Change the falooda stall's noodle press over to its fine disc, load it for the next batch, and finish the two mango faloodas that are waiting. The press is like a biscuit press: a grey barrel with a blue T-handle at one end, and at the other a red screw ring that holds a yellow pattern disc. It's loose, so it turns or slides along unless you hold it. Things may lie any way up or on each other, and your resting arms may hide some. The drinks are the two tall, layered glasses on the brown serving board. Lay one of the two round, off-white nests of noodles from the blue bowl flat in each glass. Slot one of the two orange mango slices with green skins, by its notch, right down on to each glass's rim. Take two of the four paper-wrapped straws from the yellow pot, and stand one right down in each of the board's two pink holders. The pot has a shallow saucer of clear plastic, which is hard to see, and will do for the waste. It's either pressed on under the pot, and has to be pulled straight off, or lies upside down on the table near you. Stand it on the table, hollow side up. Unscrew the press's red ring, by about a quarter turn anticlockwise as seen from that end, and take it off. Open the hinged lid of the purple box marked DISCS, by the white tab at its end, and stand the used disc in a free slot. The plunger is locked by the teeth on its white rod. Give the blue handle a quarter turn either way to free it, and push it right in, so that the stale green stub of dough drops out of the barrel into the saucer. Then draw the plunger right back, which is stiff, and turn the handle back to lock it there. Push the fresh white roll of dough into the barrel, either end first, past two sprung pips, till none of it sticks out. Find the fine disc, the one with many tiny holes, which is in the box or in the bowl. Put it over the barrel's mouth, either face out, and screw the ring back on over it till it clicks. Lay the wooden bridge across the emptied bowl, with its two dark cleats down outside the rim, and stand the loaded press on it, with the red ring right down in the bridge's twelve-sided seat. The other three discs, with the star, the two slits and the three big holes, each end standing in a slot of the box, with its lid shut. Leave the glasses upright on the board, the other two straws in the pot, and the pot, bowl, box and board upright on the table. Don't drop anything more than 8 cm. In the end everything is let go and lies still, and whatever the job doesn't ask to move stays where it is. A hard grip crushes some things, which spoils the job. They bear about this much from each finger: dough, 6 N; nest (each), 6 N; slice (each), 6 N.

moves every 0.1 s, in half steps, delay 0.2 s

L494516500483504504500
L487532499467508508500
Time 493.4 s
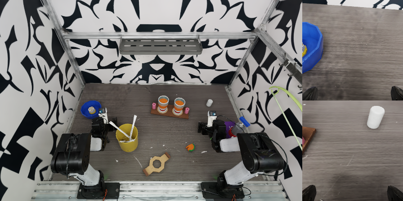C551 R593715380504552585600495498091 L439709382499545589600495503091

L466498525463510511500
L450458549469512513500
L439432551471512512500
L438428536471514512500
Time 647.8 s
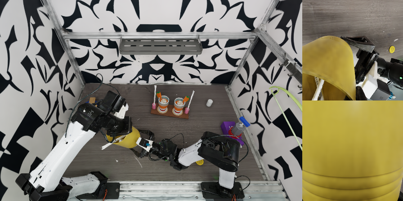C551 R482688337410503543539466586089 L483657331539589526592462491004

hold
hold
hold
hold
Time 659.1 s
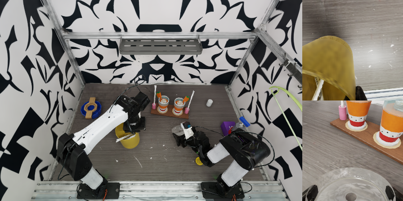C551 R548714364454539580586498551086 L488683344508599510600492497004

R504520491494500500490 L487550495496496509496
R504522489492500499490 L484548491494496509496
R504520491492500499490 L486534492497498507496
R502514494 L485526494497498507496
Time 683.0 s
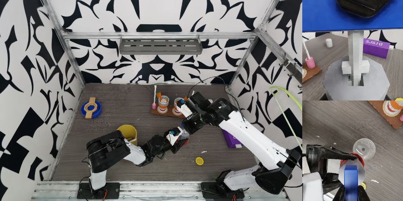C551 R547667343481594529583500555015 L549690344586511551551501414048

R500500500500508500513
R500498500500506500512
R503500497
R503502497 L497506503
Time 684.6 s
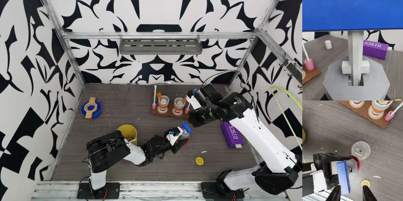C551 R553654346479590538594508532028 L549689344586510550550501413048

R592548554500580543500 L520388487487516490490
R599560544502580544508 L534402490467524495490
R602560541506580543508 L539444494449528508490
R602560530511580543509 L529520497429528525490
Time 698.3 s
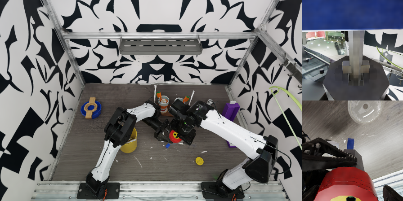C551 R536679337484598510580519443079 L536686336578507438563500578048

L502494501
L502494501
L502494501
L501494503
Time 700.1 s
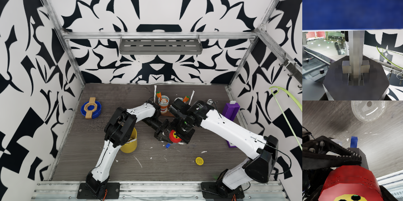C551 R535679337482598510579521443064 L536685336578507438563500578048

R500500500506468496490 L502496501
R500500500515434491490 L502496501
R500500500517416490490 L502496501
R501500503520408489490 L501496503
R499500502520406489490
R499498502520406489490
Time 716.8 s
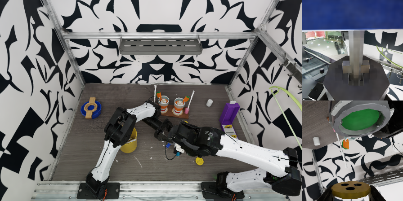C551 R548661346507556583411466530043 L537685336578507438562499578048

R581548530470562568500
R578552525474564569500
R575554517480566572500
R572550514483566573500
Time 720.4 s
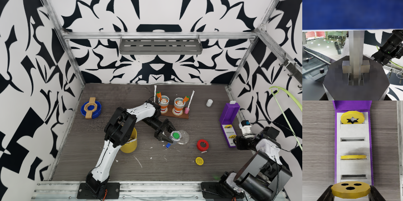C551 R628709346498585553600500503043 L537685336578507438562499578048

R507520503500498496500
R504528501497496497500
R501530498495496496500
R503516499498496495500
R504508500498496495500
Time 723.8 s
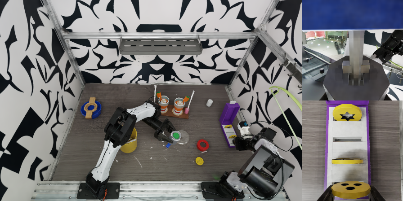C551 R630715347500585553600497505042 L537685336578507438562499578048

R491520490
R491516490
R489516489
R489516489
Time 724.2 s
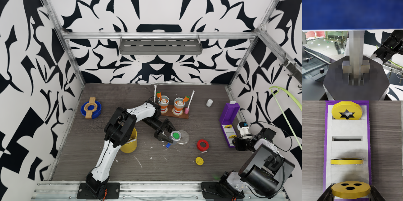C551 R630716348499585553600498505042 L537685336578507438562499578048

R489516489
R489516489
R489516489496500505500
R490516487494500504500
R488516487493500506500
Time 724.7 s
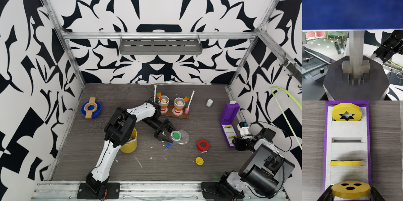C551 R630716348500584554600497505042 L537685336578507438562499578048

R489516485493500506500
R488508482493502506500
R486502477493502508500
R485498479493502506500
R486490481496502505500
R491492485
R496492490
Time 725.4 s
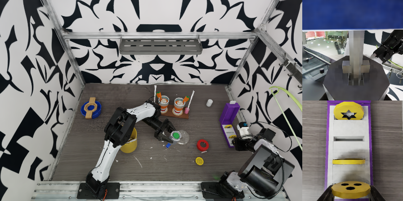C551 R629716347499585553600498505042 L537685336578507438562499578048

R500490496
R501490496
R501490496
R501490496
R501492498
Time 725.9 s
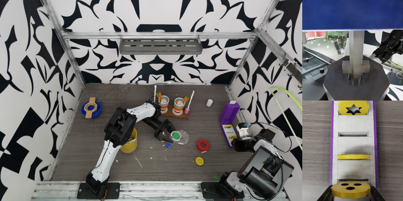C551 R628716346497586552600500505042 L537685336578507438562499578048

R502494501
R503494503
R505496504
R505496504
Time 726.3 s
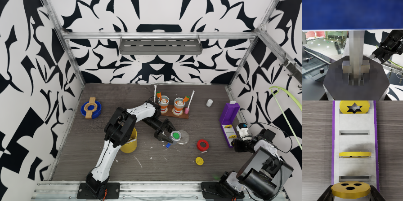C551 R627715345497586551600500505042 L537685336578507438562499578048

R505496504
R505496504
R505496504
R505496504
R503496503
R503496503
R503496503
R503496503
R503496503
R503496503
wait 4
R503500503
R506498507501500496500
R506498507
R504500506
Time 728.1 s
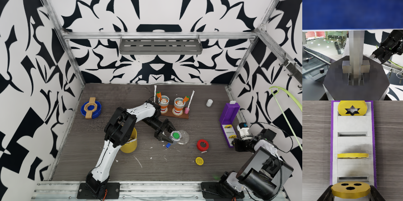C551 R628715346498585552600499504042 L537685336578507438562499578048

R503502503
hold
R500504500
R498506499
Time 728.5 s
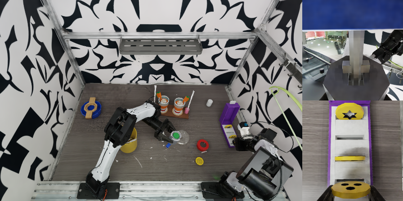C551 R629714346499585553600498504042 L537685336578507438562499578048

R498506499
R498506499
R498506499
R501506498
R501504498
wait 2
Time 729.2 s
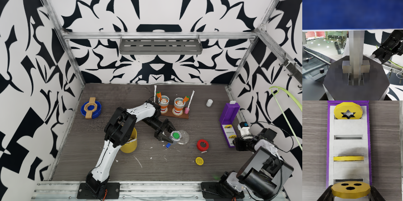C551 R630714346500585553600498504042 L537685336578507438562499578048

hold
R498504499
R498506499
R496510499499500504500
R495514496
R495516496496500505500
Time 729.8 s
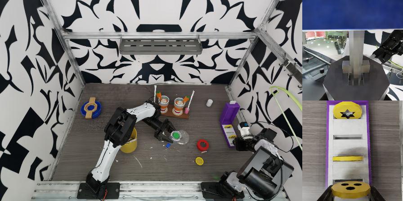C551 R630714347500585553600498504042 L537685336578507438562499578048

R494516498
R494516498498500506500
R495514496
R493512495
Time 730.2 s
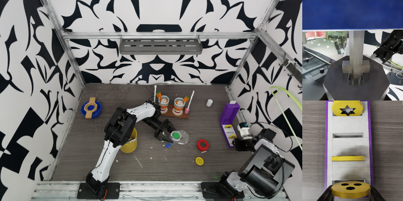C551 R630716346499586551600499504042 L537685336578507438562499578048

R493508497
R491508496
R491508494
R491508494
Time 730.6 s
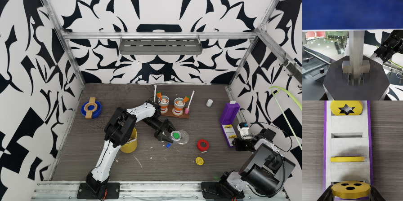C551 R630717347498586551600500504042 L537685336578507438562499578048

R491508494
R491508496
R493504497
R494502498
R496502499
hold
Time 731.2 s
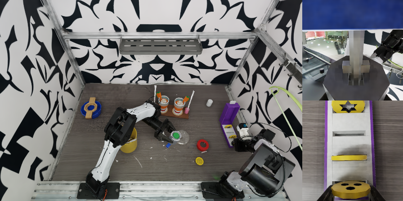C551 R629718346498586551600500504042 L537685336578507438562499578048

hold
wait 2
L501494492528508490490
L502488484556516479490
L506482481581522470490
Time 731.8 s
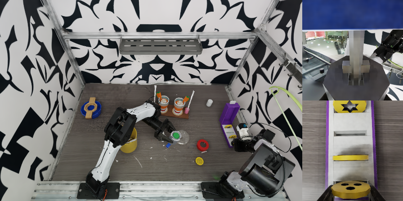C551 R629718346497586551600501504042 L537685336578507438562499578048

L507476481600528465490
L508492480614532464490
L509522484622534469490
R500500500 L506562491625534479490
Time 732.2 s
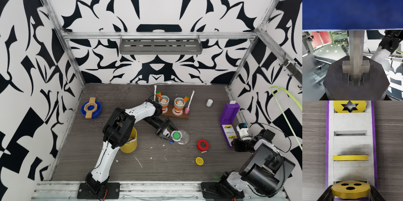C551 R629718346497586551600501504042 L538680335577507437562470573048

R501498503 L506586500628534482490
R500502500 L507594509629532485490
R500504500 L509596515632532484490
R500504500498500499518 L512588524632530482490
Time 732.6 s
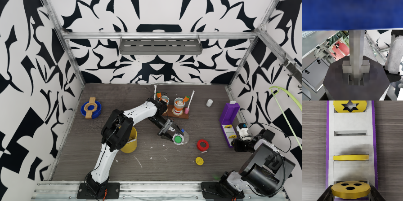C551 R629718346497586551600502504042 L541681333573518435557432545048

R500504500498500499518 L516582535635530481490
R499504497497500501511 L522576548635528481490
R496504494496500500500 L524570557636526479490
R494496493495500502500 L528564565637524480490
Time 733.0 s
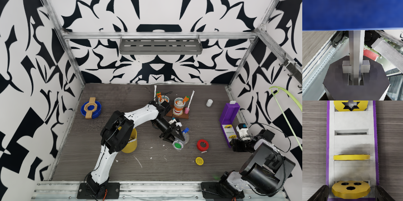C551 R628718346496586551600502504059 L543689332570534437548412505048

R491486494495498502500 L532556571637524480490
R490474492494500504500 L537544580639522481490
R489462489491500505500 L540534587640520479490
R490438492495504507500 L542524594640518479490
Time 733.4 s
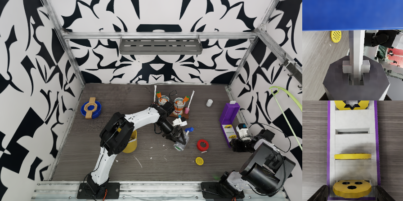C551 R628718345495587549600504504059 L546695334568549446531413461048

R491416496496508509500 L544514600640516479490
R465392512502506516500 L548500606643512478490
R438376527506504522500 L550488611643510478490
R396388527501500535500 L551478613643508478490
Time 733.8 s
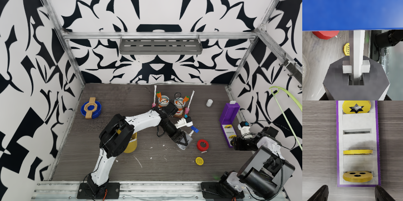C551 R627710345492588547600508503059 L551699337570559460510436424048

R369406520493498545500 L556468617643504478490
R354426504484498552488 L552478612632500482490
R348434491476498553488 L551484609623496485490
R357434479474498548485 L542496599603490490490
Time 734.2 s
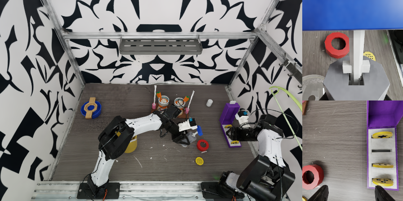C551 R612694350478585548597521507057 L556701342574564477491475403048

R366434474475498542491 L534508593587486492490
R387438470478498534494 L522518584568480497490
R405444468480498529500 L515528580554476500490
R431452474485500520500 L514522577547474502490
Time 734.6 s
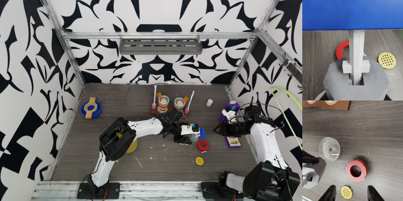C551 R590686349456583535590544509040 L560703345577563489482505402048

R448458479490498513500 L513514574542474502490
R470468488497500507500 L514504572542474502490
R485474494 L514498572540474501490
R494480498 L512498572540472503490
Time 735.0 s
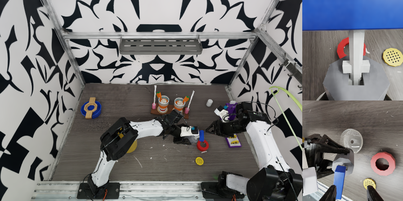C551 R579681345447581526584553507039 L561707346577563491481509402048

R496480500 L513498570540472503490
R495480502 L509498568538474502490
R497482503 L506500565533474503490
R497490501 L501502561526476504490
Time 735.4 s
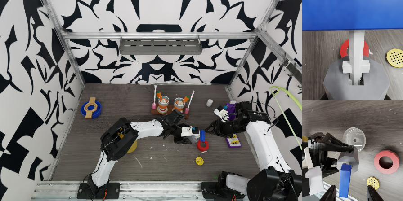C551 R578680344446580526584554506039 L562706347577563494482514403048

L496504552522478505490
L494506543517480507490
L492504536515482506490
L491504527510486506490
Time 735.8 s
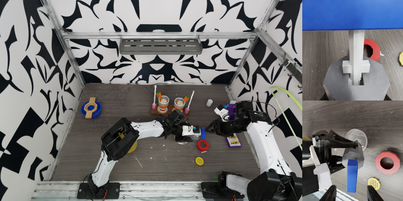C551 R577678344446580527584554507039 L563706351578562502486522404048

L492504520507490505490
L495502513503494503490
L495500507
L497500503
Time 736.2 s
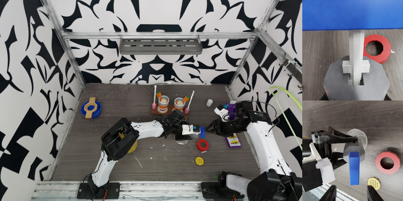C551 R577678344446580527584554507039 L562706354577563510490526404048

hold
hold
hold
R497514514505498498500
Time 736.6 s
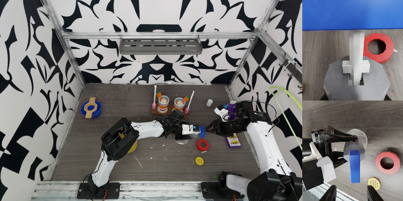C551 R577678344446580527584554507039 L562707354576564511491527404048

R491526527512496496500
R489536528512496498500
R488542525507498499500
R487536523
R485536520
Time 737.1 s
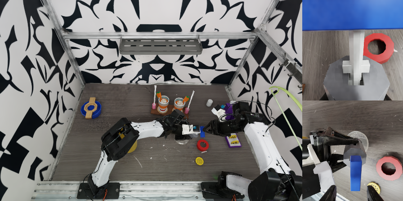C551 R575681346445579528584554511039 L562707354576564511491527404048

R488536513501502498500
R490534509497502497500
R495526507 L503496499
R498518506 L503496499
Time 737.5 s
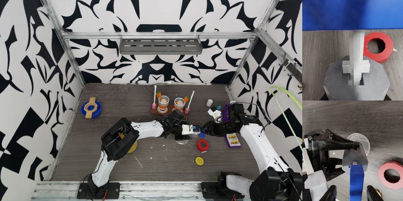C551 R572685348445579528583554513039 L562707354576564511491527404048

R499516504 L503496499
R499514504 L502496501
R499514502 L502496501
R501514503 L502496501
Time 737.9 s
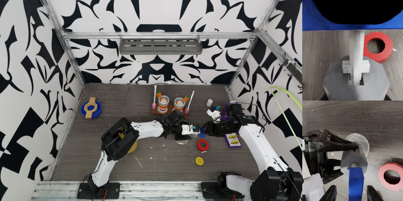C551 R572686348446579528584553513039 L562707354576564510491526404048

R501512503 L502496501
R502508501
hold
hold
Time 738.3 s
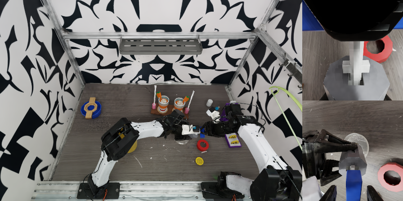C551 R572688348446580528584553512039 L562707354576564510491526404048

hold
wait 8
R500500500500500500462
R500500500500500500462
R498500499500500500485
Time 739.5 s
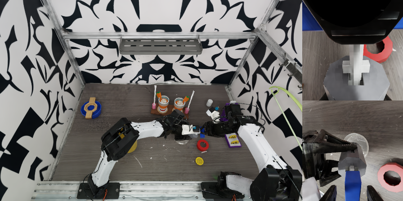C551 R572688348446580528584553512027 L562707354576564510491526404048

R498500499502500501485
R498500499502500501485
hold
hold
hold
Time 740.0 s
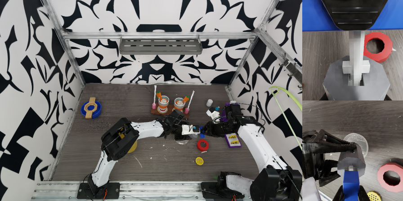C551 R572688348446580528584553512016 L562707354576564510490526404048

hold
R500500500472540517490
R500498500442582531490
R500498500429602538490
R498500499425608541490
R500498500426606539490
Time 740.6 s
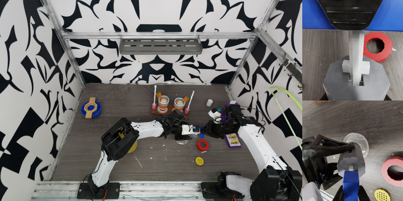C551 R572688348446579528580559488016 L562707354576564510490527404048

R499498502426606539490
R497498501428604540490
R497498501428604540490
R498496506438592536490 L504496501
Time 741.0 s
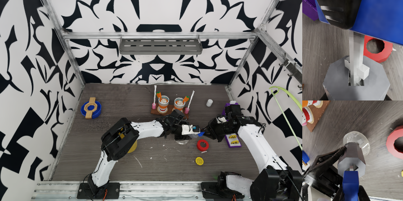C551 R572689348447580528548556433016 L562707354576564510490527404048

R500494511449580531490 L506492500501500496490
R493504512466552521490 L513478499503502493490
R488512514480532513490 L520464497505504487490
R483520515491516507490 L527450496505506483490
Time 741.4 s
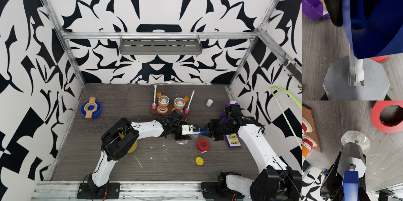C551 R573689348447580528505536407016 L562707354576564510490527404048

R479528515496506505490 L535436493507508477490
R478532511495500502490 L541424489509510473490
R478534506493498501490 L548412487510512470490
R482526501493498501490 L548408487511512468490
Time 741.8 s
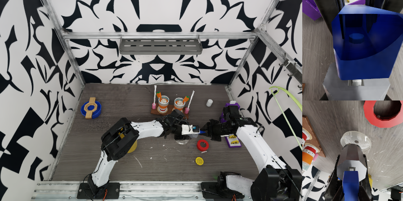C551 R571691349446579528495530405016 L562707355576565511490528404048

R487522499494498500490 L551406486511512468490
R487522499494496500490 L554402485512514466490
R488522497494496498490 L556398484512514464490
R489524491492494499490 L556398484512514466490
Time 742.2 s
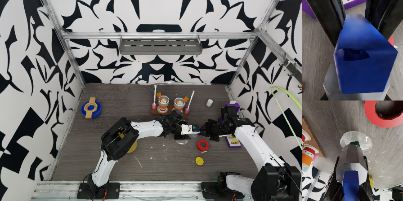C551 R570693350446579528494529405016 L561708355575565511490528404048

R488526482490492498490 L555400481512512466490
R497512481490494498490 L547410485510510470490
R504498480490494498490 L539420490508508475490
R511486478492494499490 L532430491506506479490
R515472478494496498490 L526438493505504483490
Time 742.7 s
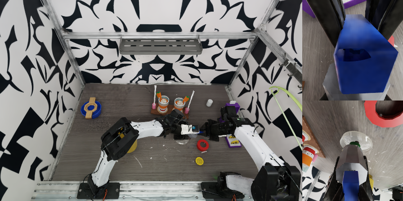C551 R570693350445579528494529405016 L561708355575566511490527404048

R515462478496496499490 L516450498504502489490
R515454478 L503464503503500493490
R517448479 L491482505503500499490
R517444479 L480500507500498506490
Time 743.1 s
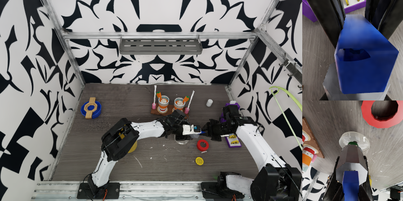C551 R572690348447580527495528404016 L563706353576564510491526404048

R520444478500496504490 L468520511498496514490
R519444475 L455544510495494522490
R518442481500500504490 L448556511494492526490
R520438489506502502490 L445564512491490527490
